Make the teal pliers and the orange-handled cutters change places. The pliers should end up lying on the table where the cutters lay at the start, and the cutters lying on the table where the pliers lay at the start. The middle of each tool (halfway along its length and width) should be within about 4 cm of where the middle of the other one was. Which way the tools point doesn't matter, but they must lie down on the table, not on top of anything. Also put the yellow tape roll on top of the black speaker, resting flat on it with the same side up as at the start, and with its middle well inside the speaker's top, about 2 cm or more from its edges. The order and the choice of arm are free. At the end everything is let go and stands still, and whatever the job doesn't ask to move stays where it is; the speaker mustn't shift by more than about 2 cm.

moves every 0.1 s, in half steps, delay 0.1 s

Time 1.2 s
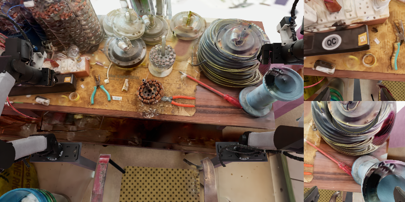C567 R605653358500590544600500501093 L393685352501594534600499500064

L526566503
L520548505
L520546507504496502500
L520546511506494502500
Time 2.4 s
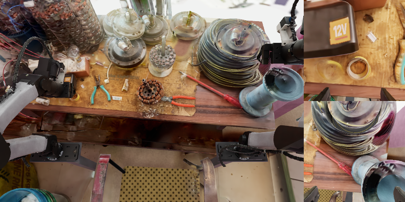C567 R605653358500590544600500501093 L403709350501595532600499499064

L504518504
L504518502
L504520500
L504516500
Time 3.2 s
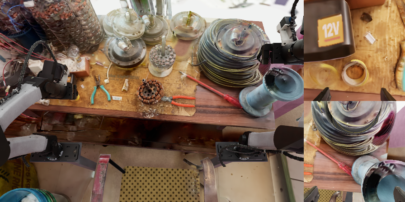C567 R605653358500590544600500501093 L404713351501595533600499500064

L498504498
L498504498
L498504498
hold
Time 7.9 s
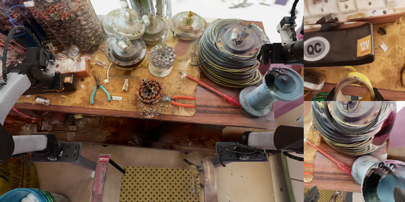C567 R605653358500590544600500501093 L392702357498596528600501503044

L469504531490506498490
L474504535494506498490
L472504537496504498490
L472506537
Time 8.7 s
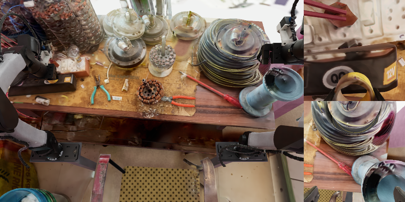C567 R605653358500590544600500501093 L384705367500598521600500501044

L496510510
L496514508
L496518506
L496524502
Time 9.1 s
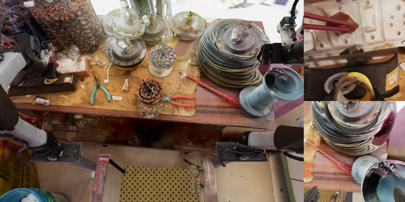C567 R605653358500590544600500501093 L383705369500597523600500500044

L498526498
L498522496
L498516496
L498510496
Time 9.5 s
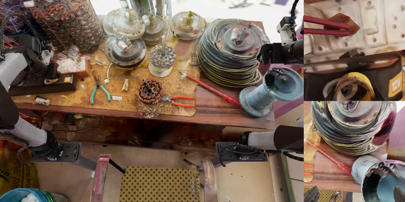C567 R605653358500590544600500501093 L383707370500597523600500500044

L498510494
L498512492
L498510494
L500504496
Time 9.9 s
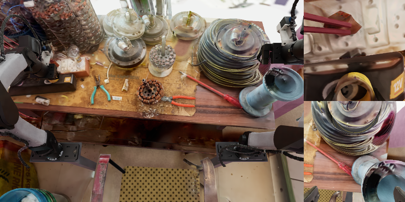C567 R605653358500590544600500501093 L383708369500598522600500501044

hold
hold
hold
hold
R470506497502492500477 L500500500498500500540
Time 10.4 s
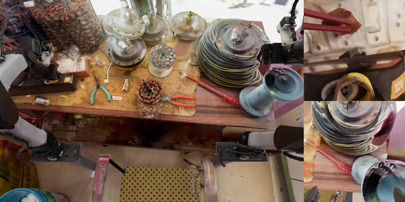C567 R605653358500590544600500501093 L383709369500598522600499501044

R442514493504482500477 L500500500498500500540
R418518490506472500487 L500498500498500500540
R412512490510470500500 L500498500498500500512
R430504495512476503500 L500498500498500500508
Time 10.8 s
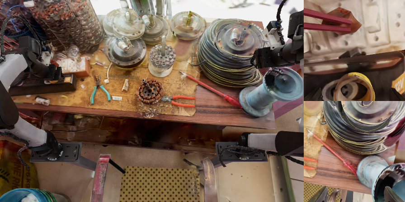C567 R593657356494590543599500515070 L383709369500598522600499501090

R432510497512472503500 L500488500
R430518497514468505500 L500474502
R444514497512474505500 L500474504
R446518496514468505500 L500464502
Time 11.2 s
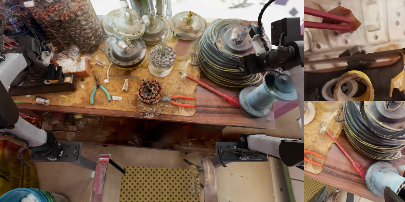C567 R583662354487589543595500530070 L383707369501598521600499501092

R444522497516464507500 L500458498
R436540493516454507500 L514452493502500500500
R434544493516448509500 L527450489504498500500
R444536497518452511500 L553466474510494500500
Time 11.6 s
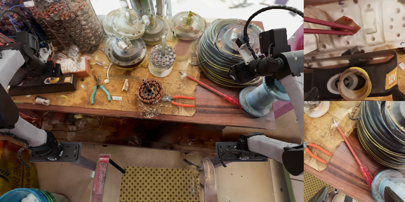C567 R576670352478588542588500547070 L383703369501598520600499501092

R448530502518454511500 L573474469514492503500
R452522502518458511500 L580488466516488503500
R454520500516458511500 L575502469518482503500
R456522498516460511500 L571510477522476503500
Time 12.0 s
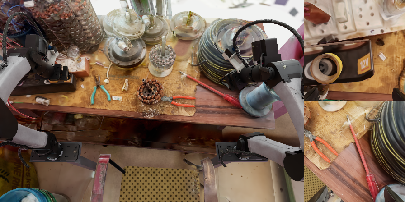C567 R571677351467585540578501562070 L397701363501597525600499500092

R456524496514460511500 L571512479526474503500
R464512496512468509500 L548502492526476503500
R462512496512468511500 L544502496528474503500
R462516496512466511500 L550508498530474503500
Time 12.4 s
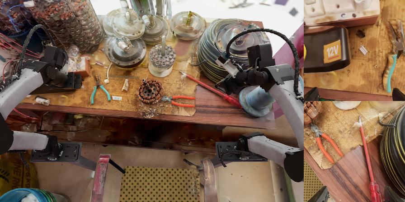C567 R567682351459583538568500573070 L408704358498595531600500505092

R460530492510464510500 L562516491532474503500
R466520494508470510500 L546508496528476501500
R464522494508468510500 L544504502530472501500
R462524494507466512500 L550504502532472501500
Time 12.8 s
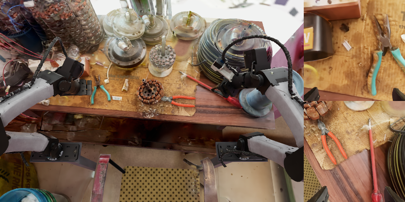C567 R564687350453581534558500581070 L418709354494592538599502511092

R458534492507464512500 L564514493532474503500
R464524492506470510500 L544514494524476503500
R462528492507468512500 L540516496522474503500
R458532492507464512500 L544516496524474501500
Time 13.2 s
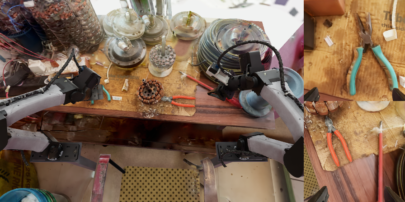C567 R560693349447580528547500588070 L429712351490588546599503516092

R457540488505462512500 L550516492524478503500
R451550488505458514500 L534506500520482501500
R450548490507460516500 L511490513518482499500
R452546490507462516500 L501480518516486497500
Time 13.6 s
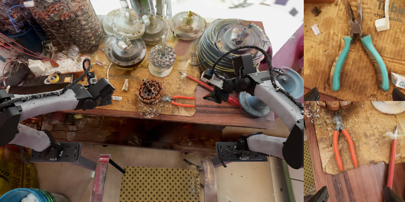C567 R555703347440578518531502595070 L435716348486586548598504520092

R462524492507472514500 L499480518514490497500
R466516494507476514500 L497484514512492499500
R468514495505480512500 L497484512512494501500
R470520491502482510500 L500486510510496500500
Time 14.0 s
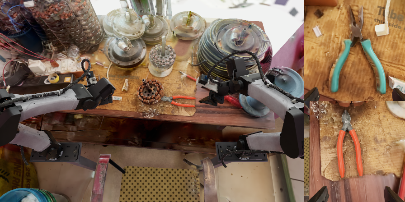C567 R551708347436576514521500598070 L435715349485585551597503524092

R472520489500484510500 L500488508508498500500
R476514489502486510500 L502492506
R478512489500486510500 L502494502
R478510489500488508500 L502496500
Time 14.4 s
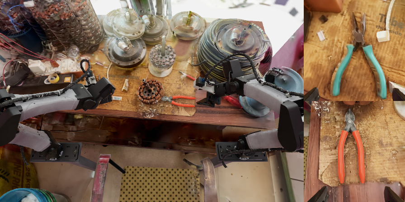C567 R549712347435575511516500599070 L435714351484583553597503525092

R479512487498488508500 L502496498
R481512487498488508500
R485508487498490508500
R487502487498492508500
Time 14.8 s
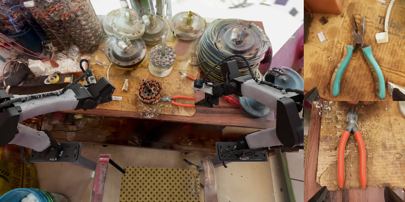C567 R548714347434574509513499599070 L435714351484583554597502525092

R489498485498494508500
R489496485496494508500
R489496485496494506500
R489496485496494506500
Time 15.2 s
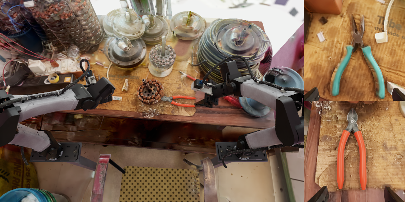C567 R548714347433574509512499599070 L435714351484583554597502525092

R491496488496496506500
R494498490496498504500
R498500494
R500502496
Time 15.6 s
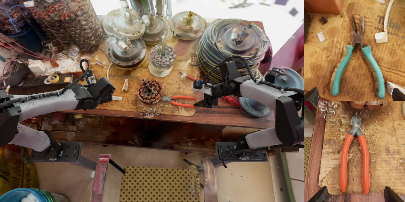C567 R546714346431572507510500599070 L435714351484583554597502525092

R502502496
R502502496
hold
hold
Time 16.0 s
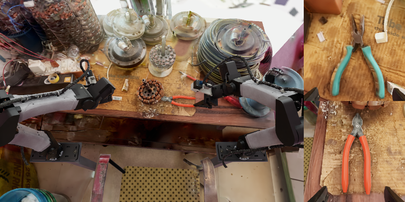C567 R546714345431572506510501600070 L435714351484583554597502525092

hold
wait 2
R488518503 L497518518
R478530507 L495530532
R474538509 L492540542
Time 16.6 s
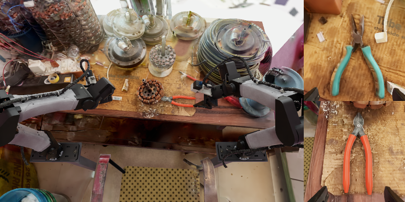C567 R545716344431572504508502600070 L435714352485583554597501525092

R481526517 L493538532
R485520521506506500500 L495538524
R485518523508508500500 L495538518
R487522519506506498500 L491542518
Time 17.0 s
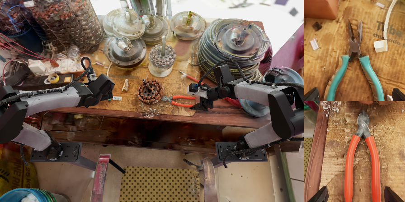C567 R542720344430572503508503600070 L435717356486582555597501524092

R489522518506506498500 L489542516
R489516520506506498500 L491536514
R491516518506506498500 L493534514
R491516518506506498500 L491534512
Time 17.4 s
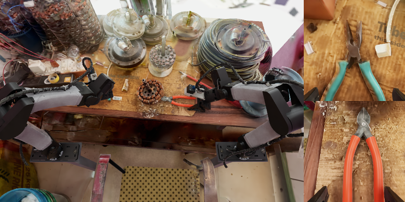C567 R540723344430572504509503600070 L435720359486582555597501524092

R491518518506506498500 L489536512
R493514516504506498500 L490532508
R495510514504506498500 L490526504
R499504514504504498500 L492522502
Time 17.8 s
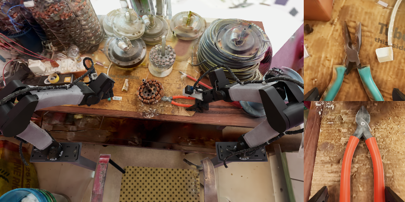C567 R539725344430572505510503599070 L435722360486582555597501524092

R501504514504504498500 L490520500
R501502512504504498500 L488522499
R501502512504504498500 L488522497
R501502512 L490518498
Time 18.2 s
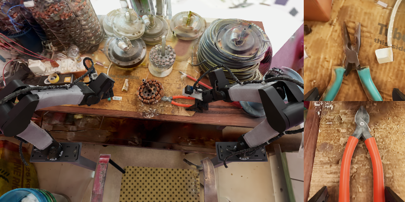C567 R539725345431572506510502599070 L434724360485583554597501524092

R502502508 L496510498
R500502506
hold
hold
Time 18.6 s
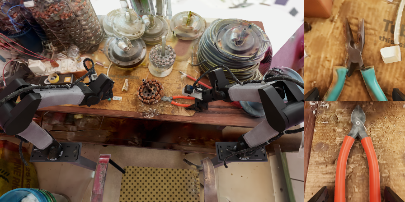C567 R539725346431572507512501599070 L433725360485583554597502524092

hold
hold
R500498500500500500460 L498502500498500500460
R500498500500500500460 L498502500498500500460
